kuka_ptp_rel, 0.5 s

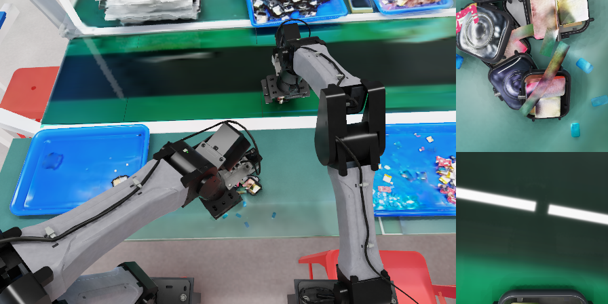R joints 10 144 123 -52 1 -1, 542 -118 6, 27 5 -96, 18 -98 0, 80. L joints -41 79 52 -50 -2 13, 210 51 88, 20 -11 -97, -80 -60 -9, 57. Camera -3 0 702, 46 5 -89, 2 -100 -5

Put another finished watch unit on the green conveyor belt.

R: PTP_REL {A1 -1.71, A2 -6.72, A3 -2.71, A4 -5.62, A5 -0.24, A6 -1.22}
R: GRIP(80.5)
L: PTP_REL {A1 -3.42, A2 2.05, A3 -8.91, A4 15.90, A5 -2.52, A6 -4.95}
L: GRIP(50.5)
